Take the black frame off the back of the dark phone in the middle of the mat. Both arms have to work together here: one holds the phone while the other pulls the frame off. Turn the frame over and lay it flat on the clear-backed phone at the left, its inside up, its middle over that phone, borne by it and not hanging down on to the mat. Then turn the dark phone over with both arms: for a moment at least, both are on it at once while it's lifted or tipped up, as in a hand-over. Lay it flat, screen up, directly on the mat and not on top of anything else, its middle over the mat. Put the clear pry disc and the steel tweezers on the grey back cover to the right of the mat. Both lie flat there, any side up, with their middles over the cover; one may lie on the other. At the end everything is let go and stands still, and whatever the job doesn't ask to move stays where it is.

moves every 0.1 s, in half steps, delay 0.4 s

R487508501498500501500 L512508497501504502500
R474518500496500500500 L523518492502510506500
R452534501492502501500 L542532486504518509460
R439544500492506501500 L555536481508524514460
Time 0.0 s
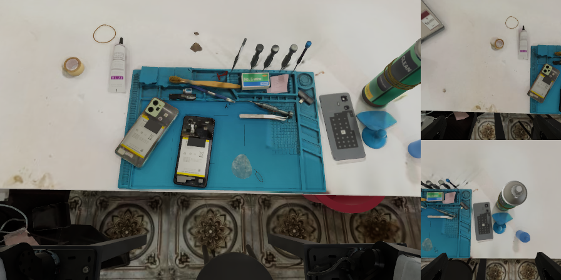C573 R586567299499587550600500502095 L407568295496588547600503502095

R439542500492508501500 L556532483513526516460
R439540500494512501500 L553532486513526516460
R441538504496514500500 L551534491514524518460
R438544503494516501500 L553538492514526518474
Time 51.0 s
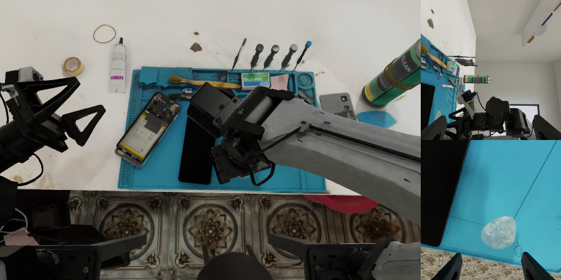C573 R516637278500600496595501532065 L452597300580502559501400502093

R509488507
R507496501
R506500499
hold
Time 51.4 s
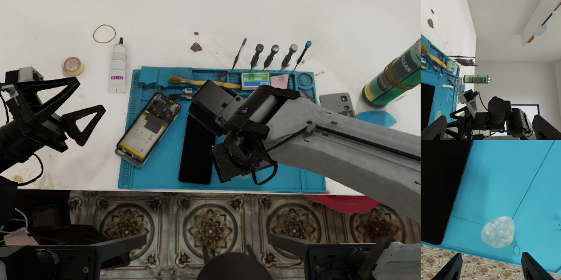C573 R516635279498600498595503533064 L452597300580502559501400502093

hold
hold
hold
hold
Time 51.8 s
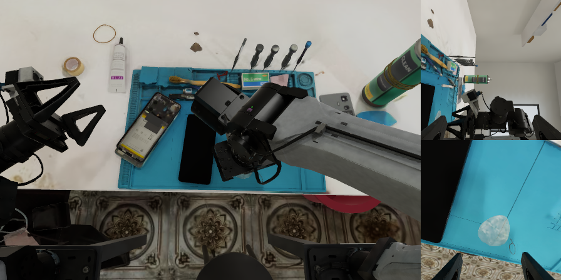C573 R517634279499600499595502533064 L452597300580502559501400502093

R497508503
R498516505
R497530508502500504500
R496544511
R496542506
R493540505
R493540505
R496538502
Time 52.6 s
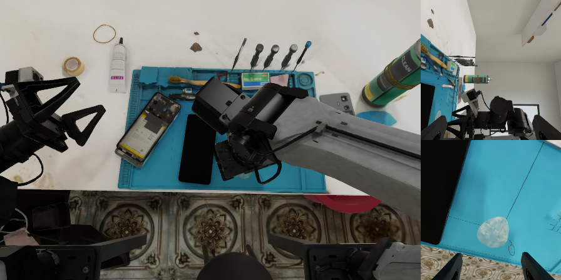C573 R518635280498600500595502532064 L452597300580502559501400502093

R499536498
R501534497
R501534497497500497500
R501530497
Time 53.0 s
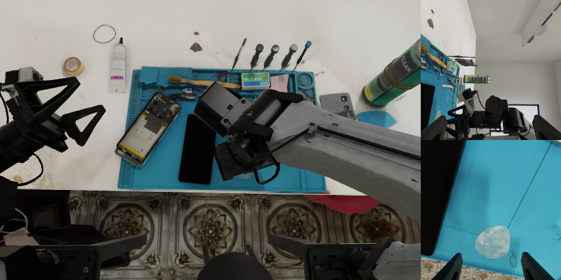C573 R517639281498600500595502533064 L452597300580502559501400502093

R502530495494500496500
R506528493
R506526493
R504524494
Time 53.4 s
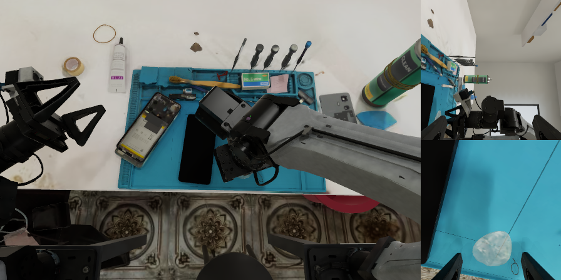C573 R518642280498600500595502533064 L452597300580502559501400502093

R500520496
R500518496
R500518496
R500518496
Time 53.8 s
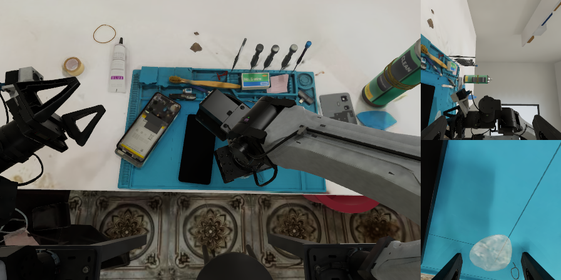C573 R518644280499600499595501533064 L452597300580502559501400502093

R500516496
R500512496
R500512496497500499495
R502512495497500497495
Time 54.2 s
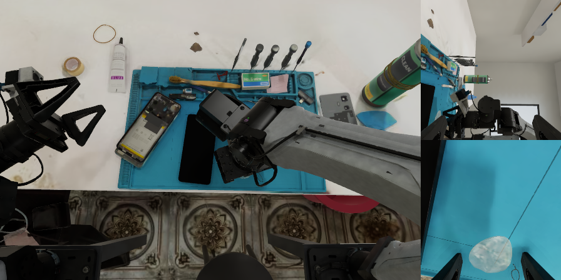C573 R518644280499600499595501533064 L452597300580502559501400502093

R505512496497500497491
R506512498498500496491
R507512497498500494491
R507512497498500494491
